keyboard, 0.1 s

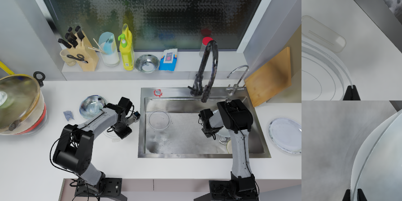R 381 1117 463, 42 87 27, 77 -49 39, 11. L -159 910 359, 0 100 0, 66 0 -75, 2. Camera 1167, -1 85 52, 100 2 0

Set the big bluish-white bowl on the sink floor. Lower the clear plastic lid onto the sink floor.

R> z21 L> x2
